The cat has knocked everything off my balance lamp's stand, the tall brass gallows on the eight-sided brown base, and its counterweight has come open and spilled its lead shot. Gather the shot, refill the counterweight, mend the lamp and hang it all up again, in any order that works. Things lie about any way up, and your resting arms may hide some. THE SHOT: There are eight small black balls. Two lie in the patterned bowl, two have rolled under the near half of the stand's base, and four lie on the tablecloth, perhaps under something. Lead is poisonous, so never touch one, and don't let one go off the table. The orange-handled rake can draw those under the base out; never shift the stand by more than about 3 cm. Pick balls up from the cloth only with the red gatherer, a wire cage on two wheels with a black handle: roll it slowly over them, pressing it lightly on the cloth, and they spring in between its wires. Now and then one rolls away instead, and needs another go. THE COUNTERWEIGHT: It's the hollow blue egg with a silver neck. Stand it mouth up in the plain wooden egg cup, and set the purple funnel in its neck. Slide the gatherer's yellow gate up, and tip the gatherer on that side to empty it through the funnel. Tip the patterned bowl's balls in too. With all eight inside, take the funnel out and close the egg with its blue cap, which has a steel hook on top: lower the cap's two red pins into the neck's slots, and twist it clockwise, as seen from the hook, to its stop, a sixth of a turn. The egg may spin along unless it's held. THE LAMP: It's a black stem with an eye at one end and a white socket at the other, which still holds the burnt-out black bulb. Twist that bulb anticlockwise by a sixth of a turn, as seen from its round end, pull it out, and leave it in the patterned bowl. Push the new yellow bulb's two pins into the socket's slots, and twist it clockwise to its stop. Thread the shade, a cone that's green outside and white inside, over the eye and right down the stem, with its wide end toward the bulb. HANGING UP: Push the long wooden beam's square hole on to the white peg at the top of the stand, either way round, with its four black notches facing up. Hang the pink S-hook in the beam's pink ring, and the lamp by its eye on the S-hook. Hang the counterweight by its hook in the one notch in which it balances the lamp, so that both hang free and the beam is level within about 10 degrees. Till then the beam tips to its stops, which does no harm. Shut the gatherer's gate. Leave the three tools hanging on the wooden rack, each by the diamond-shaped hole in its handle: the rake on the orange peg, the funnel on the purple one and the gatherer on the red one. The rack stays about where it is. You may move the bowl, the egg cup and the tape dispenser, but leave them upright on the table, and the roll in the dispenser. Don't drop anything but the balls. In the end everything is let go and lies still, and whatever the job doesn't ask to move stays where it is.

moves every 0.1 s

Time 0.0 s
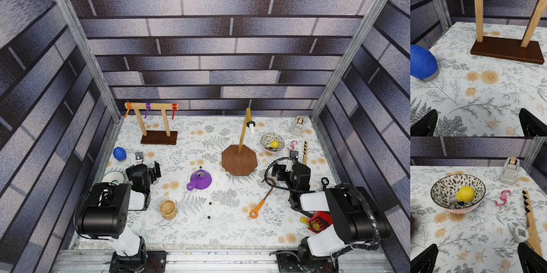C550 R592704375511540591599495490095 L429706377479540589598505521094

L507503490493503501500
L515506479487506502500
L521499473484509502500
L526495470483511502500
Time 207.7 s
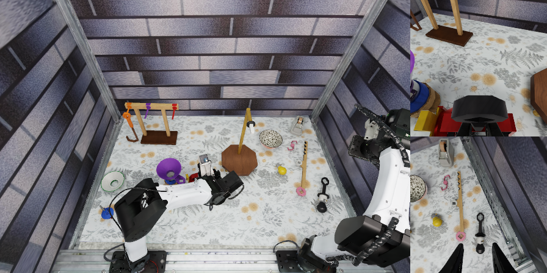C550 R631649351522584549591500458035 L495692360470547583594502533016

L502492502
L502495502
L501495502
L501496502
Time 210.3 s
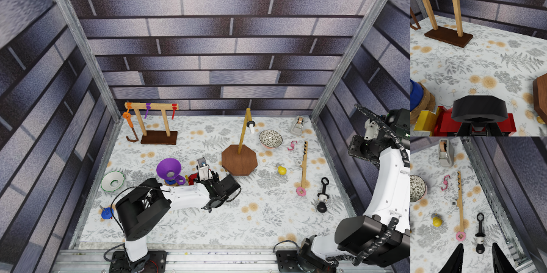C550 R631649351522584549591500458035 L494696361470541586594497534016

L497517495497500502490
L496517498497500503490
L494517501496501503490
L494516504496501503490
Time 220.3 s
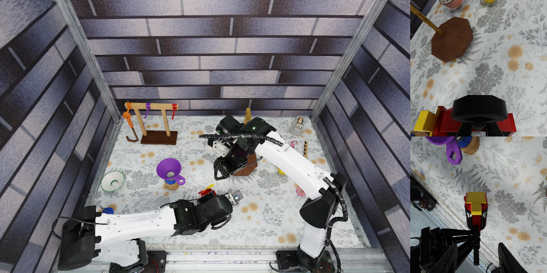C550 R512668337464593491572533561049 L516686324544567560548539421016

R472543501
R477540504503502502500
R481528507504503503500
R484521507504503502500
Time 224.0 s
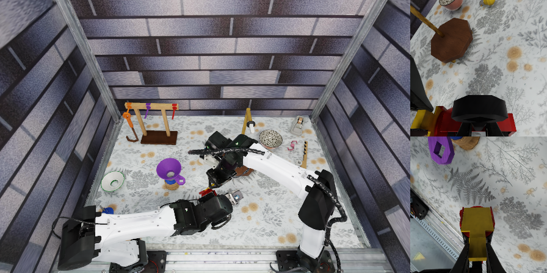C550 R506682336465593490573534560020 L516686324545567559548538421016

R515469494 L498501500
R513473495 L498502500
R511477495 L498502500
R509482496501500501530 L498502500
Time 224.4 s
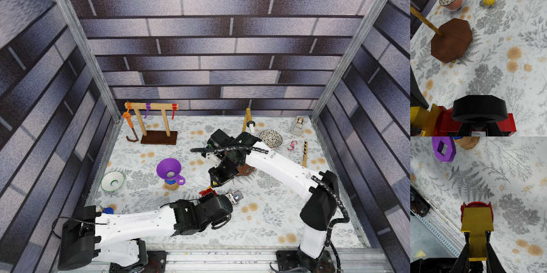C550 R507680335465593490573534560022 L516686324545567559548538421016

R508484496501500501530 L498502500
R508484497502501501525 L498502500
R507484501504502501500 L498502500
R507485503505502500500 L498502500
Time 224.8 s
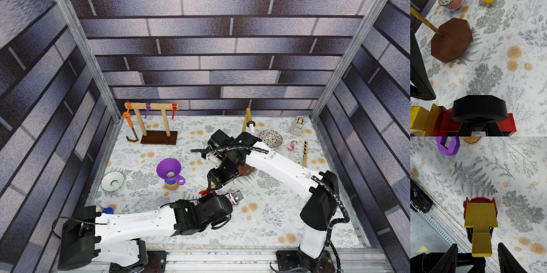C550 R508680334465593487571536560048 L516686324545567559547539421016

R507485503505502500500 L498501501
R507485503505502500500
R506486504505502500500
R505490505504502500500
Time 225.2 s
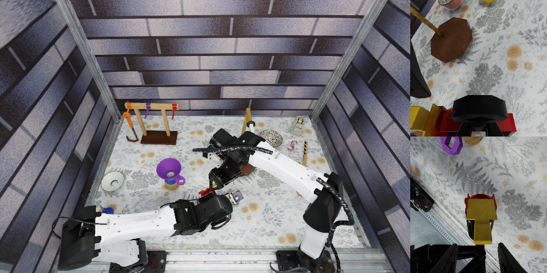C550 R509677333464593489571535561048 L516686324544567559547539421016

R503495505503502499500
R501500504
R500501502
R499501502
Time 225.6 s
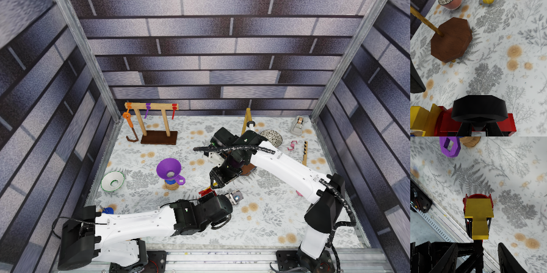C550 R510676334465593491572533561048 L516686324544567559547539421016

R499502501
R499502501
R499503500
R499502500
R499502500
R499502500
R499502500
R499502500
R499502500
R499502500
R499502500
R499502500
R499502500
R500502500
R504494500499500499500
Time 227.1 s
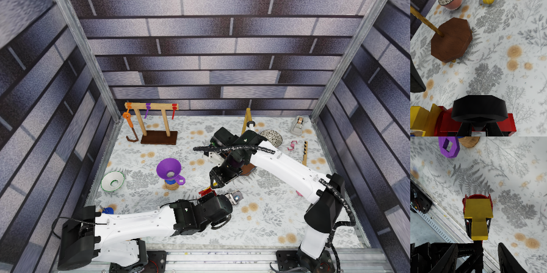C550 R510676334465593491573533560048 L516686324545567559547539421016

R509486499498499498500
R512474499
R516467499499499499500
R516472499499499500500
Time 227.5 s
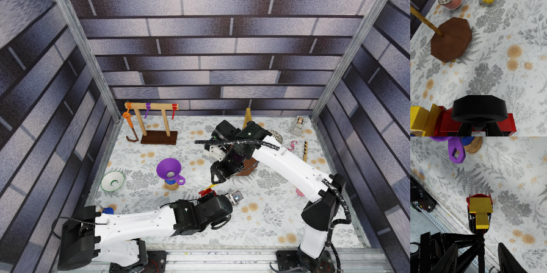C550 R511667335464593493572533561048 L516686324544567559547539421016

R514481499
R511492496497499499500
R507497496497499499500
R505500496
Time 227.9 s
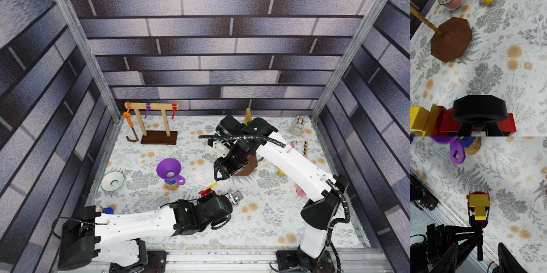C550 R513664336464593493573533560048 L516686324544567559547539421016

R504500496
R503500497
R503500498
R503500498
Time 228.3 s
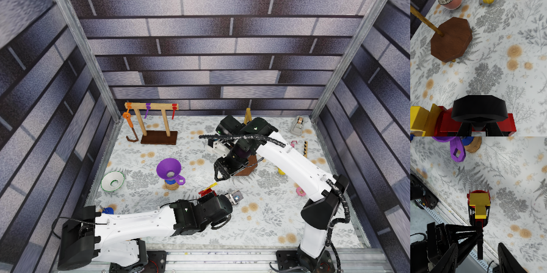C550 R513664335464593492573533560048 L516686324544567559547539421016

R502500499
R501500499
hold
hold
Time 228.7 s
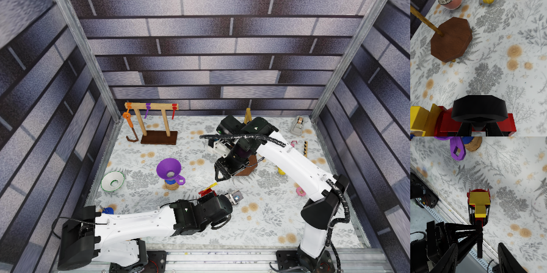C550 R513664335464593491572534560048 L516686324544567559547539421016

hold
R494509503
R488518505501501501500
R485527504
R483530504502502501500
R483527503503502502500
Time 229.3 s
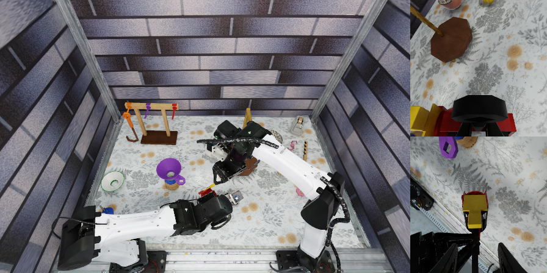C550 R512672336466593489573534559048 L516686323544567559547539421016

R482524501504501502500
R485518499504501502500
R488514499504501502500
R492507501504501502500
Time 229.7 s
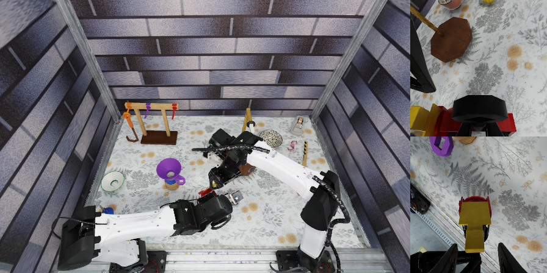C550 R509680335466593488573534559048 L516686323544567559547539421016

R494501502504501501500
R495496502504501502496
R496496501504501501500
R496497500504501501492
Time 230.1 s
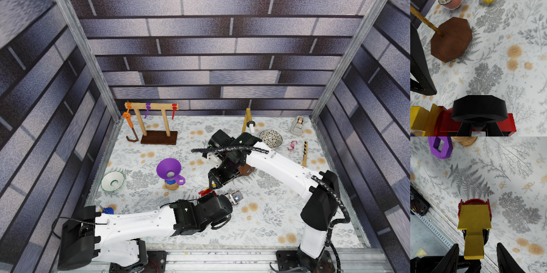C550 R508681335465593489573534559044 L516686323544567559547539421016

R497497500503501501495
R498498499503501500492
R500497500502501500495
R500497500502501500492
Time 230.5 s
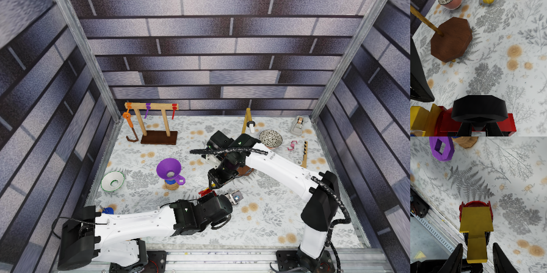C550 R507681335465593491574533559035 L516686323544567559547539421016

R501498500501500500494
R500498500500500501466
R499498500500499501469
R500499500500499501481
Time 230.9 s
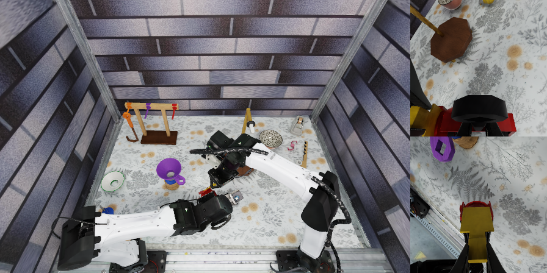C550 R507681335465593491574533559020 L516686323545567559547539421016

R500499501500499501481
R500499501500499501481
hold
R504492499
R508484498499499500490
R510481497
R510478496
R508483497
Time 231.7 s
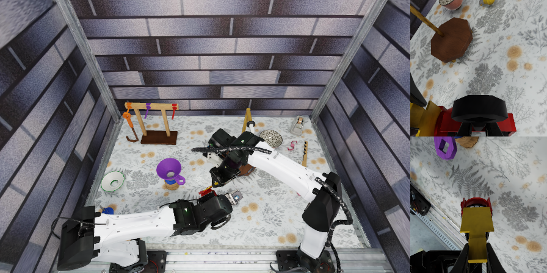C550 R509678335465593491573533560020 L516686323545567559548538421016

R505488497
R502494498500499501530
R501497498500499501530
R501497499500499501525
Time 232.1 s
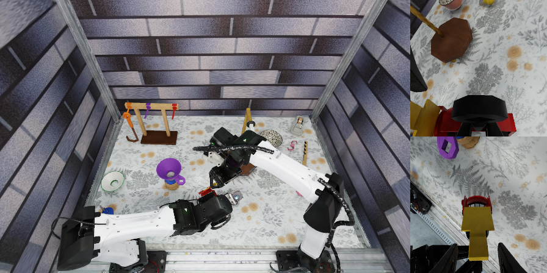C550 R509676334465593492573533560048 L516686323545567559548538421016

R502499498
R502501498
R502501498
R502501498
R502501498
R501501498
R501501498
R501501499
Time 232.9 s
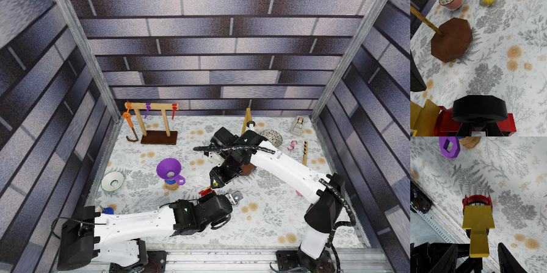C550 R510676334465593491572533561048 L516686323545567559548538421016

hold
hold
hold
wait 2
R505492499498500499500 L501500500
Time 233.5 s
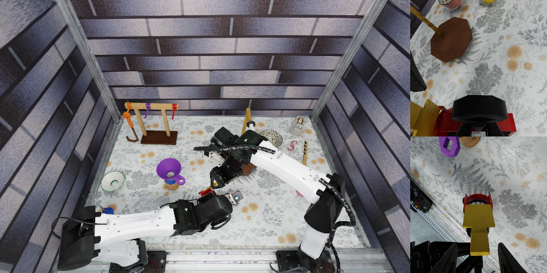C550 R510676334465593490572534560048 L516686323544567559547538421016

R509484498497500498500 L500500500
R512471501
R512463504
R520464507502504499500
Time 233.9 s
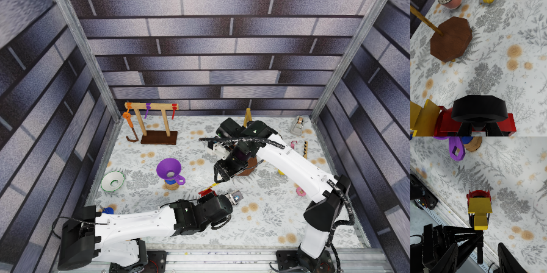C550 R513664335463592492572534560048 L516686323544567559547538421016

R528470509504509498500
R544475510506515497500 L495488506500495496490
R556469512511519498500 L490476513500491491490
R565468516514522498500 L482462521500486486490
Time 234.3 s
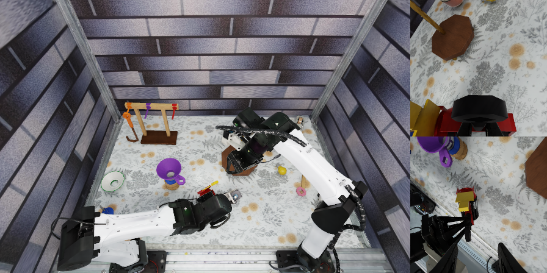C550 R526655339462593503580531551048 L514685325543567560550538422016

R568474518515523497500 L478449527501482480490
R564488521513520495500 L478443529501481477490
R560498523511516494500 L479443529501481476490
R549503524510512494500 L477446529501482476490
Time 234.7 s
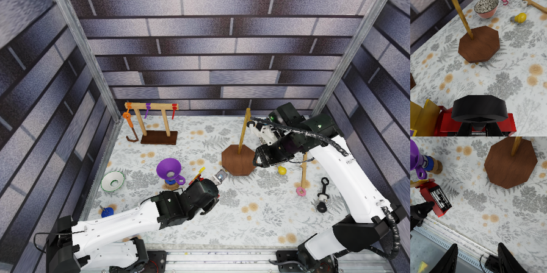C550 R548650343467592520590524536048 L505672335542559569570528434016

R541502524510509495500 L475449528501482476490
R529500520509506496500 L472450527501483475490
R522499517508505497500 L471450527502483473490
R512498513507502498500 L470458524502485474490
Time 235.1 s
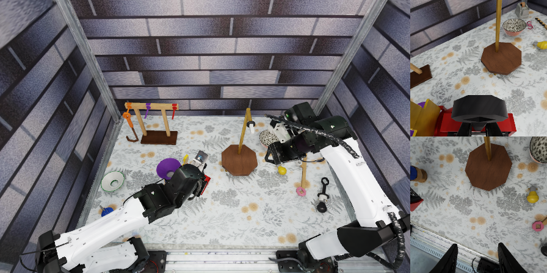C550 R558651346472592527593520530048 L494662345535551578586514451016

R506498510505501498500 L471466521502486476490
R503498508504500498500 L479473516501491477490
R502498508504501498500 L485480512500494477490
R502498508504501498500 L489487509499498480490
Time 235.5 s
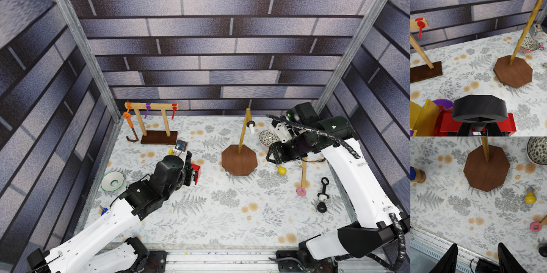C550 R558651347472592528593519530048 L483657351531547583594500465016

R502498507504501499500 L491492507499499482490
R501498506503501499500 L499491504500501486490
R500498504 L506488501502503488490
R500499502 L510485500503503490490
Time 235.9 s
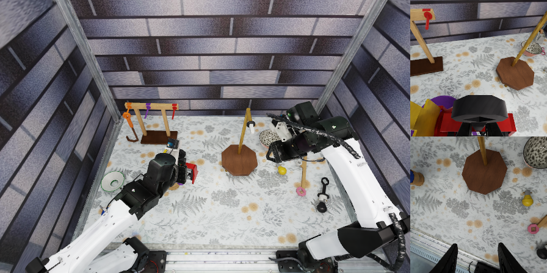C550 R559651348473591531594517530048 L480659352532548582594492467016

L509485500504503491490
L508485500504502492490
L507485501504502492490
L505486501504501493490
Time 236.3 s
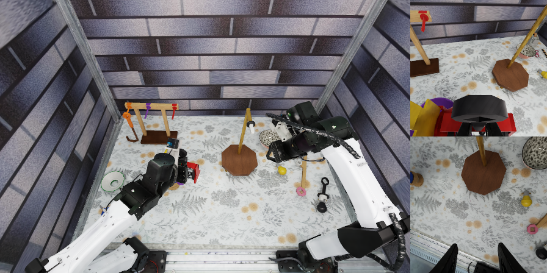C550 R559651349474591531594517530048 L481657352535545582593489466016

L504490501503501495490
L502494500
hold
hold
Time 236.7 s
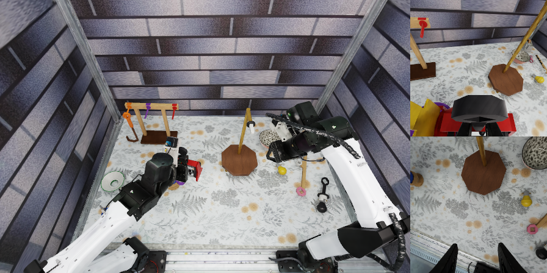C550 R559651349474591531594517530048 L482655352538542583593486465016

hold
hold
hold
hold
L497502500497502494490
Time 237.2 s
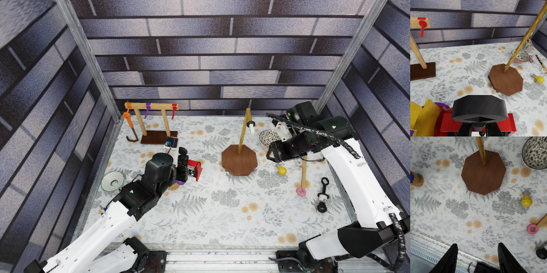C550 R559651349474591531594517530048 L482655352538542583592486465016

L495504501495503488490
L490504503493503482490
L490503504492504480490
L491500504493505478490
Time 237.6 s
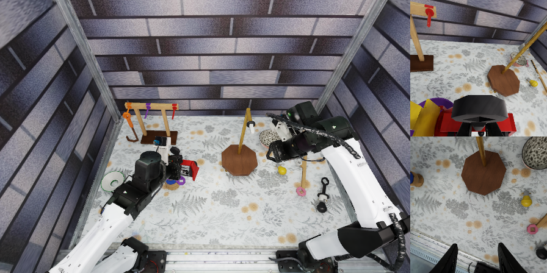C550 R559650349474591531594517530048 L475658354542542581590470469016

L492499503493506478490
L494501503493506478490
L495502504492506479490
L496501504493506480490
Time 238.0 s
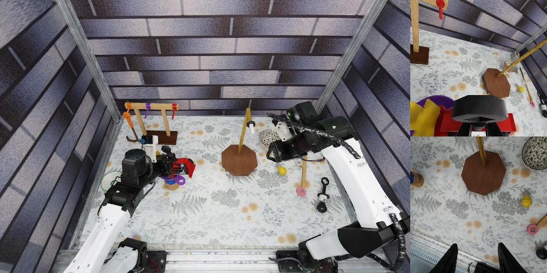C550 R559650349474591531594517530048 L469659357549539578582450473016

L497500504494506481490
L497500503494506482490
L496499502494506482490
L495499502494505482490
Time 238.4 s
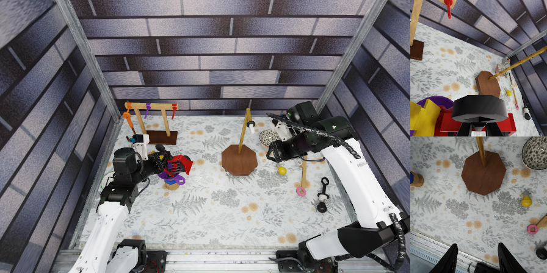C550 R559650349474591531594517530048 L464659359555534577573436476016

L495501502494505482490
L496502502493506483490
L496503502493505483490
L496503502494505483490
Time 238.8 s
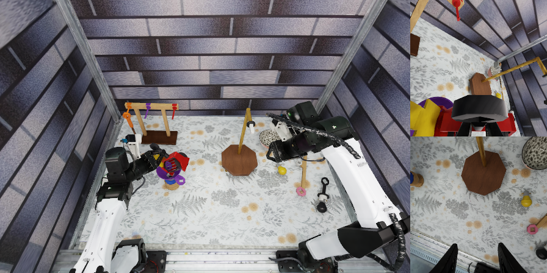C550 R559650349474591531594517530048 L460660361560529575562424480016

L496503501494505483490
L495504501494505484490
L495503502494505484490
L496504501494505484490
